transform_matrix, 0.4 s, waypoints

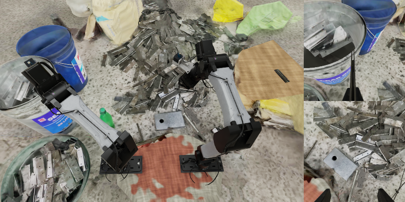R 317 -113 415, 43 31 -85, 72 -68 11, 61. L 245 446 492, 66 52 -54, 65 -76 7, 6. Camera -193 44 1030, 54 0 -84, -2 -100 -1
right matrix: 0.546 0.722 0.425 0.317 0.663 -0.682 0.308 -0.113 0.513 0.114 -0.851 0.415; gripper: 0.061
left matrix: 0.372 0.651 0.661 0.245 0.399 -0.756 0.519 0.446 0.838 0.071 -0.541 0.492; gripper: 0.006

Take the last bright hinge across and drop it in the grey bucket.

right matrix: 0.795 0.400 0.455 0.302 0.390 -0.913 0.121 -0.167 0.464 0.082 -0.882 0.411
left matrix: 0.263 0.859 0.440 0.239 0.453 -0.513 0.730 0.528 0.852 0.007 -0.523 0.515; gripper: 0.000
